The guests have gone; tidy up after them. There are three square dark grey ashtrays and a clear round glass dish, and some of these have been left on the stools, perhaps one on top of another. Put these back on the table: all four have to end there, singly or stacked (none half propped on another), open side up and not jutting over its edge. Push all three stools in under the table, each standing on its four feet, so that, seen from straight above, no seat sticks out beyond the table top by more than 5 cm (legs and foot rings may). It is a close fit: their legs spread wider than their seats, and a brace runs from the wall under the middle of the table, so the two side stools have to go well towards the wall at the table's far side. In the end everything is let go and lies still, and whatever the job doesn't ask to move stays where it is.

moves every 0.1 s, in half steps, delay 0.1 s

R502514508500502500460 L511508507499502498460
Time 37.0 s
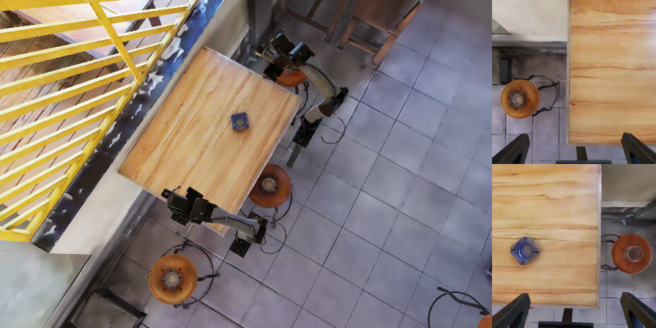C576 R517874454459588522551502586092 L429875302462589524549498587092

R506526518500502500460 L523518514499506498460
R513560541499508498473 L554544533496514493472
R518580561503512501493 L583558549493522492492
R520604581504516502500 L612568559488532488500
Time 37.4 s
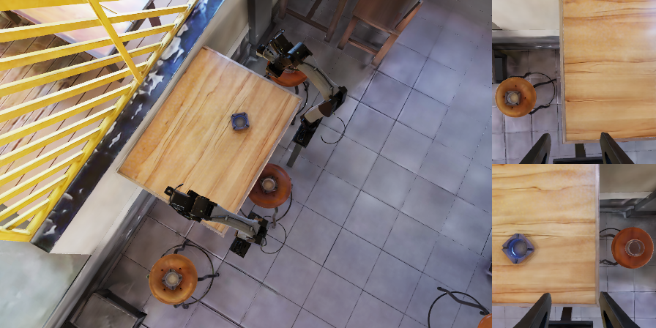C576 R520883457464591521554502584048 L434881306468592525555496584048

R518612592506520506500 L623576557485536486500
R515614603510522508500 L629584549478542483500
R510616610511524507500 L633590539472544480500
R507624617509528504500 L636590528465550481500
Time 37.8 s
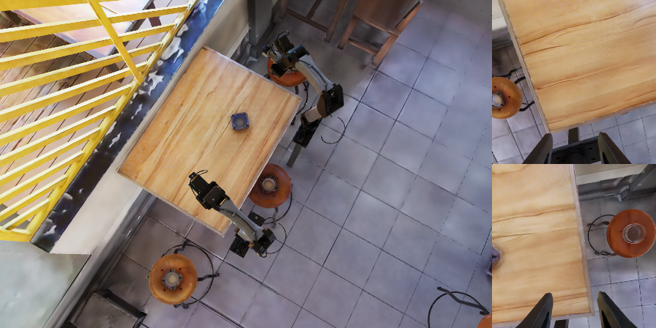C576 R527905469472593522566502575046 L456894318486596522575496566047

R509628620508532502500 L638590520463554480500
R515630624507536500500 L634592511459558485500
R521628625509542499500 L632594507455560487500
R525630627509544499500 L630600504456564493500
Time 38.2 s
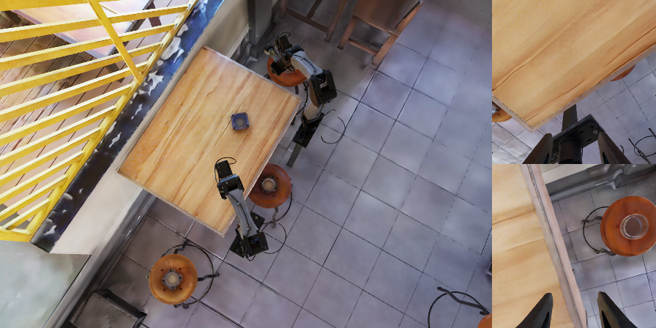C576 R531933485478595522578504562046 L483911324503600502595496530047

R528632625508546498500 L628602503460568499500
R531634626507546496500 L627608501463572504500
R533634625507546496500 L624612505469576507500
R531626633510544497500 L616622510475578508500
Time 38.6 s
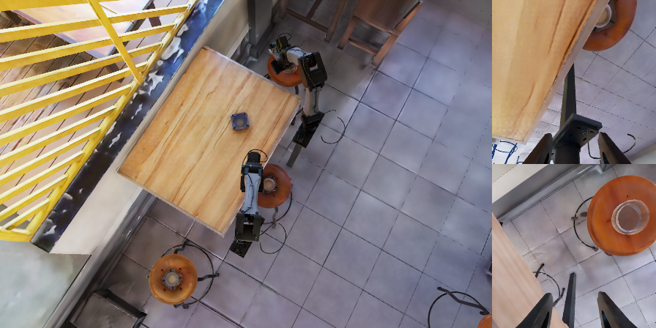C576 R536956497486597520588503547046 L503927326501598483600498492047

R530620640511542498500 L608626513480580510500
R533620637510540497500 L594636521483582510500
R535626628507538496500 L586640530488586512500
R534614608505530497500 L573646548493586509500
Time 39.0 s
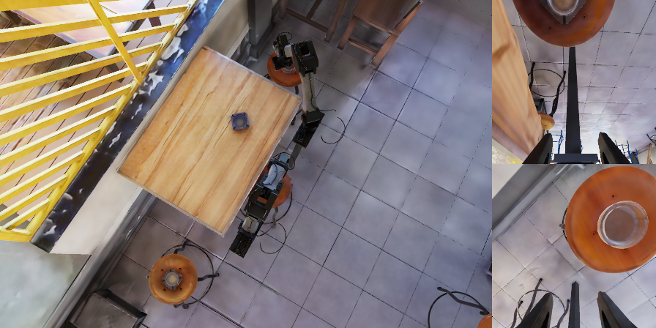C576 R541981517493597522596501527046 L523952327484594470585498447047

R533602590503526498500 L563648558498588508500
R526570564502518496500 L542652563498584508500
R520546549502514496500 L529654564497580511500
R512522528502510496500 L514636559496568512500
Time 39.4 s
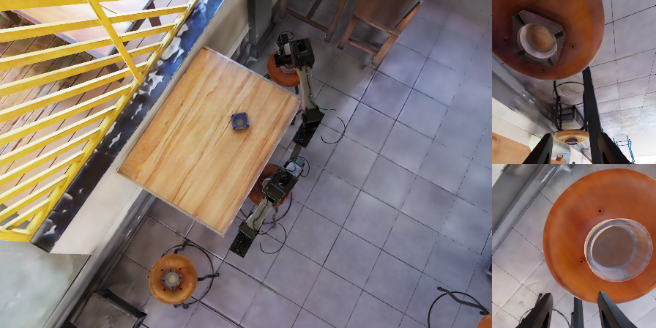C576 R544995527495597523598501519046 L533979335471593478558499419047

R509512515501508497500 L503618552497558514500
R513510506500508496500 L495578535497544514500
R513510506500506496500 L492552521496534512500
R513510506500506496500 L487522505494524513500
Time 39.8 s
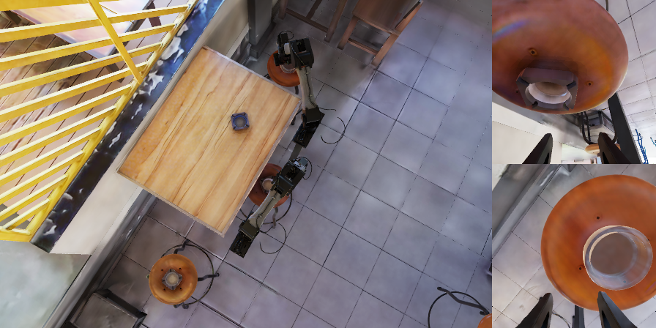C576 R544996529495597524598501518046 L536995343466593485541501409047

R511510507500506496500 L486508497493516511500
R511508503498506497500 L484500489491512512500
R509506499 L482500485491510512500
R505504497 L480500482491510512500
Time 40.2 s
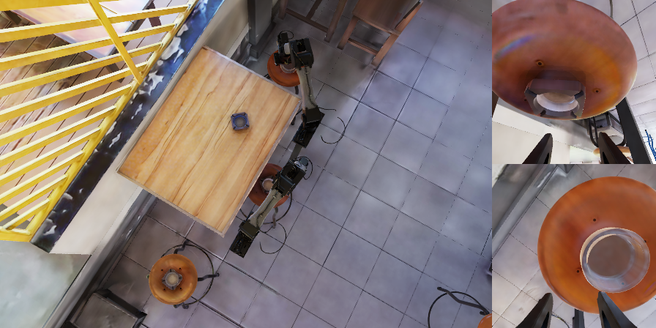C576 R545997530496597525599500515046 L537996345465593488537502407046

R502502496 L479502480491508512500
R501502495 L481500479490506511500
R500502493 L484498481492504510500
R500502493 L487494487492502507500
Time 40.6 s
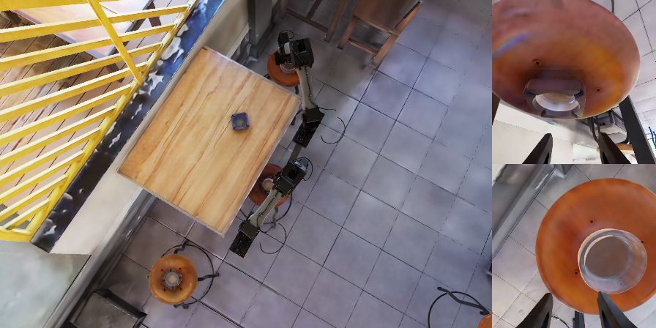C576 R545997531497597525599499515046 L535997344462592488534502406046

R499502494 L492494491496502505500
R500502496 L495496496
L498498497
hold
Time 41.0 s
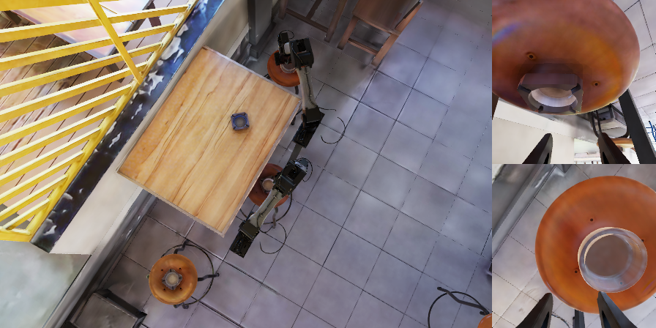C576 R546997530497597524599499515046 L534997343460590486533501406046

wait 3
R505510501 L492508495
R512520504 L485516490
R519548512 L466542483
R521568520 L454568478502502499500
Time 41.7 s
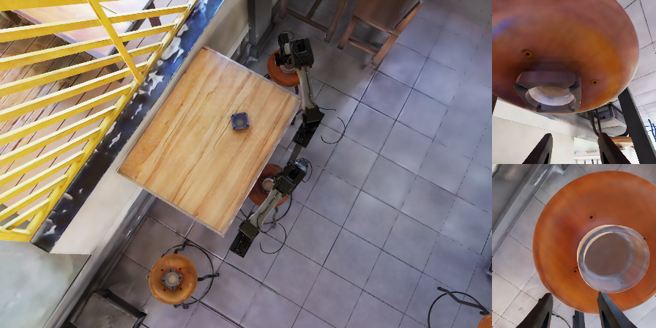C576 R547999529498597523599499514046 L532997341458590485532500405046

R513574525 L457582486
R502566527505494501500 L463582496504502495500
R492544533509494504500 L477566512508500493500
R488528535512494504500 L485552518509498492500
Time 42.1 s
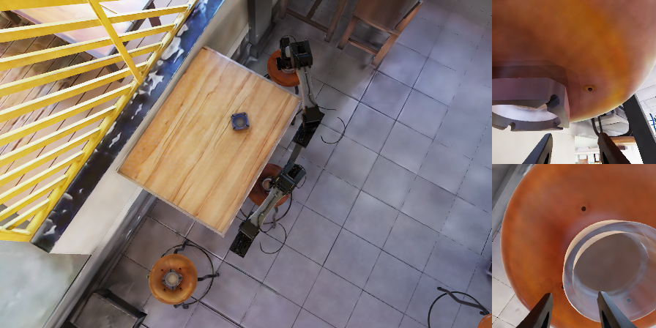C576 R550999529499598519599498513046 L526999336456588483531497405046

R488514535512494504500 L491538517509498492500
R489508532512494504500 L493530516509498492500
R490500527509494504500 L495520515509498495500
R490496522509496504500 L494514513507498496500
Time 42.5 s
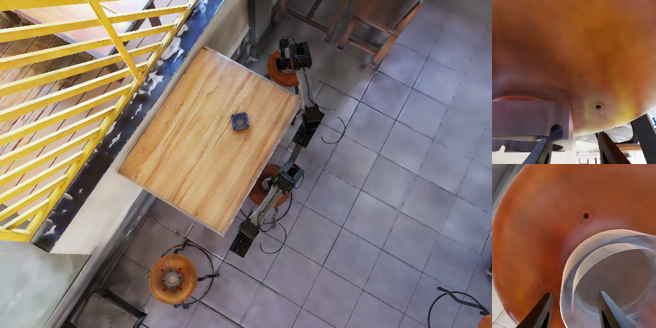C576 R550999531499598520599498513046 L525999337458589485530498405046

R491496520509496504500 L493512509505498497500
R491496517508496505500 L493510509505498497500
R491496517508496505500 L493510509505496497500
R491496517507496503500 L492510507505496497500
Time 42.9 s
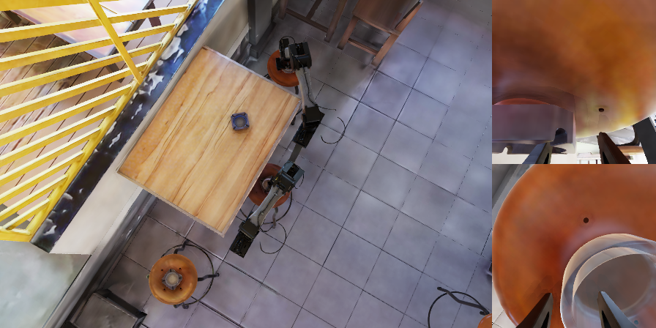C576 R550999532499598521599498513046 L525999337458590486530499405046

R492496514507496503500 L493508504
R493498511507496503500 L494506501
R495498508
R495500503
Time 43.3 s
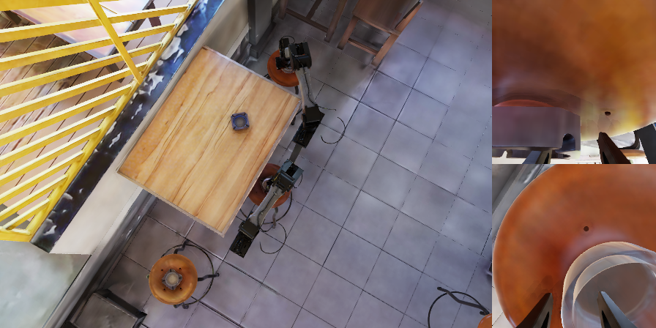C576 R549999534498597524599498515046 L524999338459590487531501405046

R498502497
R499502494
R499502494
R500502493
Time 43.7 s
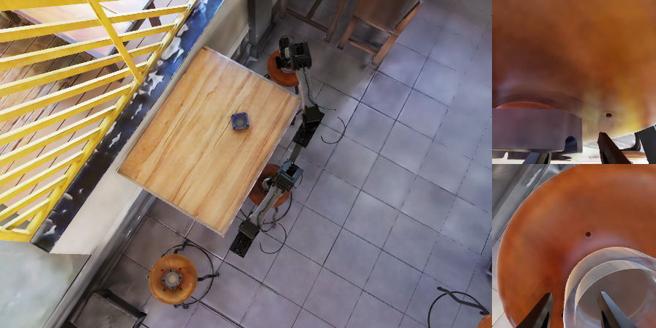C576 R549999535497597525599499515046 L524999338459591488531501405046

R500502493
R500502493
R501502495
hold
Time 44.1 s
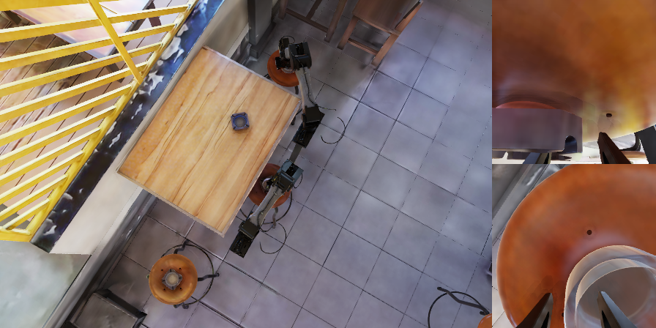C576 R549999534497597525599499515046 L524999338459591488531501405046

hold
hold
R500500500499500498460 L500500500498500501460
R500500500499502498460 L500500500498500501460
R500498500499502498474 L500500500498500501474
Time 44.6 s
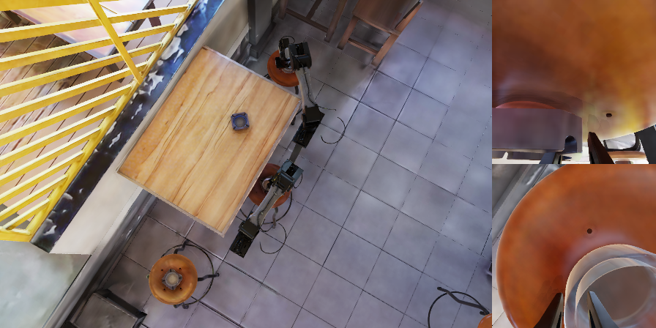C576 R549999534497597524599500516019 L524999338459591488531501405022

R502500499499502498488 L502500499497500499484
R502500499499502498488 L502500499500500500484
R502500499499502498488 L502500499500500500484
R502484499 L502484499
R502470499 L502468499
R501430495 L503442498
R500390493499500498490 L507416496
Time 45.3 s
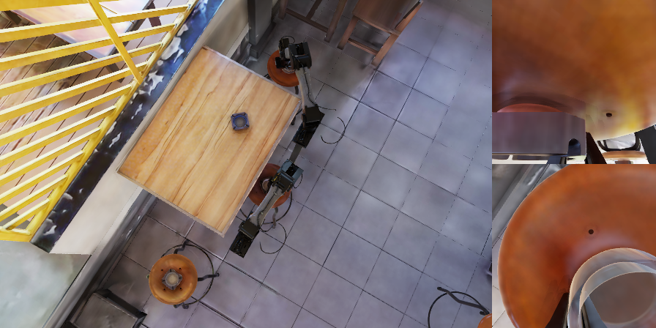C576 R548999533496597524599500516012 L524999337459590487531500405017

R490340483502496499490 L538390489
R479296492510494501490 L569376482504500495490
R463276485518492503490 L592360459
R452282470518490503490 L598348434
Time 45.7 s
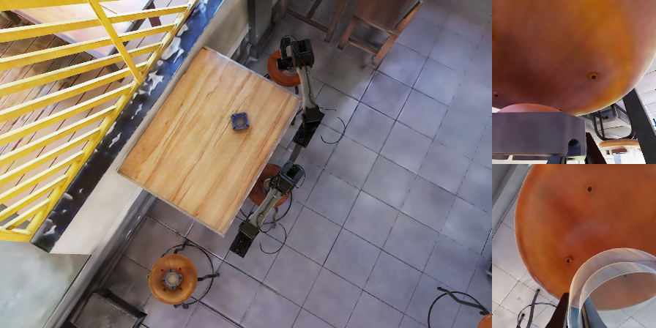C576 R549997523497598518599500517012 L529998336458590489529502404017

R448304445514488501490 L579328425497494499490
R451322426509488499490 L555316428496490500490
R455330417506490499490 L517306439497488502490
R457328416506490499490 L491300445495488503490
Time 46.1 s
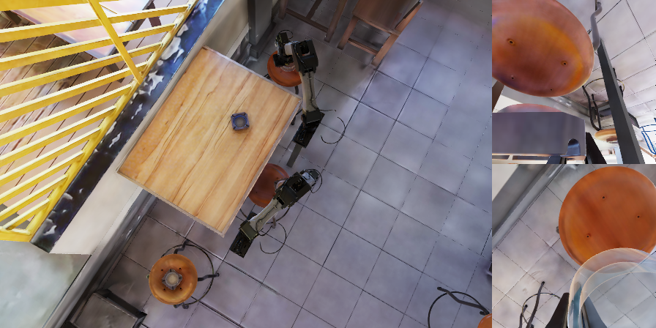C576 R540971511494598521597501525012 L542974328461591491527502404017

R454326416506492499490 L450306455493490504490
R452328412506492499490 L424312462491492505490
R448348398504492495490 L390332472491494505490
R447368380501494495490 L364348483492498507490
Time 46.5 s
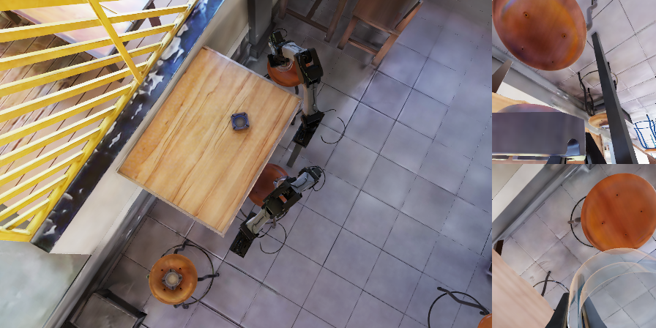C576 R529946499490597523594502533012 L535946326462592490532503405017

R447404360500496493490 L340376493492502507490
R447428348500498493490 L329398502492508507490
R450454341503500493490 L321432509494510506490
R450468346504504495490 L320458514496514505490
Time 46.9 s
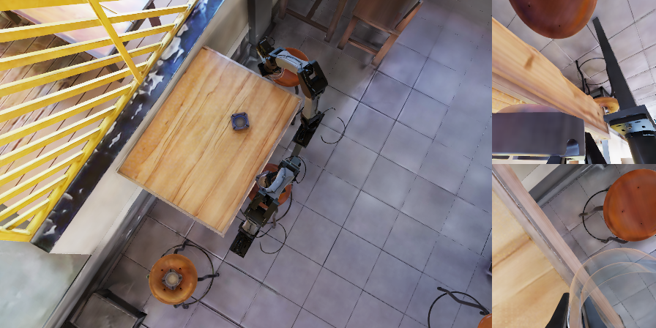C576 R515936474489597520591502541012 L510930328463592485539501408017

R456486361507508496490 L330494515498518504490
R458496376509510499490 L341518523499522503490
R475508410512512500490 L381542531505524501490
R483514440513514502490 L412552541512524500490
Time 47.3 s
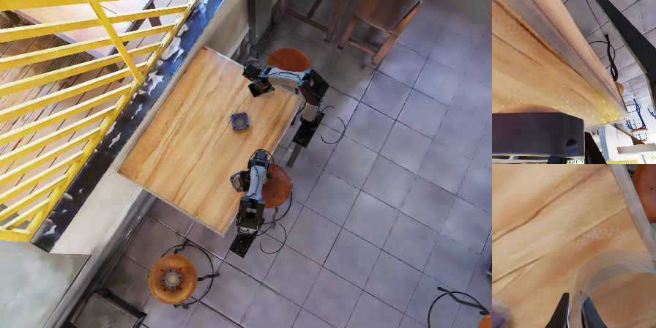C576 R506939449492598516589499546012 L482932327462589477541494409017

R491514482515516505490 L455552541514522501490
R492516510516514507490 L479552538514518501490
R492514521514510508490 L493544535514514501490
R492514521513506506490 L496534528514508501490
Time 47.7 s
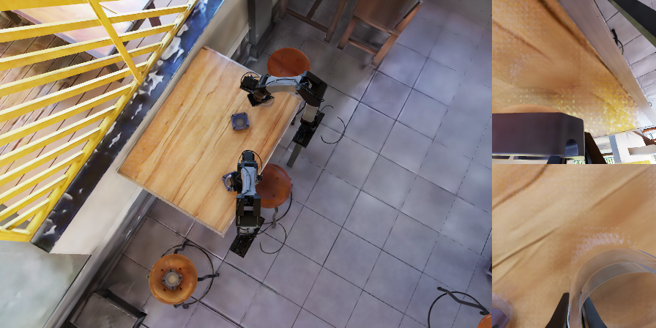C576 R507944444494598517591499542012 L477940329461590480533494406017

R491508520513504506490 L497522525515506502490
R492504519513504506490 L497516523513504502490
R492498519512504504490 L496508521511504503490
R498498515511504503490 L497504518511504503490
